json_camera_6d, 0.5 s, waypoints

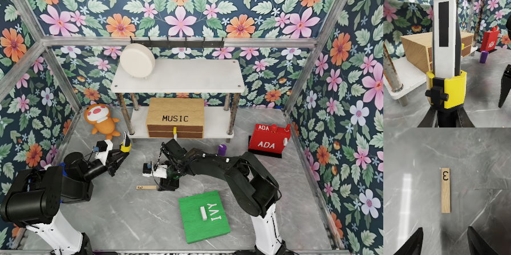R -125 224 898, -58 53 62, -1 -77 64, 56. L -267 101 882, 75 -44 49, 66 58 -48, 21. Camera 883, 1 -64 -76
{"right": {"position": [-0.125, 0.224, 0.898], "rotation": [-0.816, -0.362, -0.452, -0.014, -0.768, 0.640], "gripper": 0.056}, "left": {"position": [-0.267, 0.101, 0.882], "rotation": [0.072, -0.686, -0.724, 0.658, 0.578, -0.482], "gripper": 0.021}}

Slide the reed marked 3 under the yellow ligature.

{"right": {"position": [-0.138, 0.229, 0.910], "rotation": [-0.814, -0.365, -0.451, -0.013, -0.765, 0.643], "gripper": 0.045}, "left": {"position": [-0.267, 0.101, 0.882], "rotation": [0.073, -0.684, -0.726, 0.658, 0.580, -0.481], "gripper": 0.011}}
